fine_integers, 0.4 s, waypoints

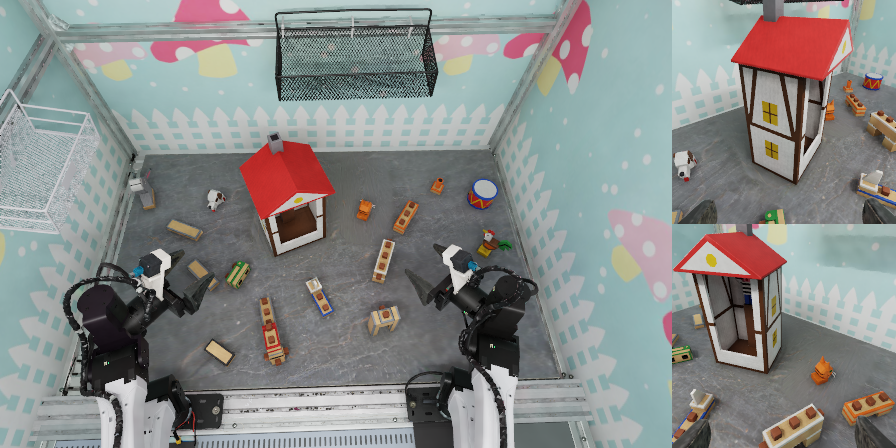R 247 -235 233, 77 63 -12, 64 -77 3, 83. L 245 238 238, 78 -60 -14, -61 -79 2, 81. Camera -105 -27 986, 51 -3 -86, -3 -100 2
24679,-23544,23269,-19442,-7316,-17422,8302,24455,23826,23775,19866,-6518,17101,8148

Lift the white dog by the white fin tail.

22651,-22474,23874,-18811,-7648,-16768,8254,22521,22557,23817,18925,-7454,16661,8072
